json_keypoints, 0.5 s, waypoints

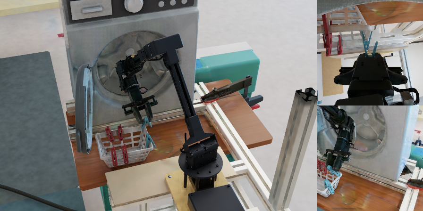R 243 70 121, -84 -15 -53, 9 -99 13, 19. Camera -645 296 915, 74 -22 -63, -29 -96 0
{"arm": {"points": [343.7, 87.5, 184.0, 241.5, 89.2, 118.2, 245.1, 50.9, 123.1]}}

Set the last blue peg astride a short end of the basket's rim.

{"arm": {"points": [344.5, 88.8, 151.0, 242.6, 87.0, 85.5, 245.7, 54.7, 89.7]}}
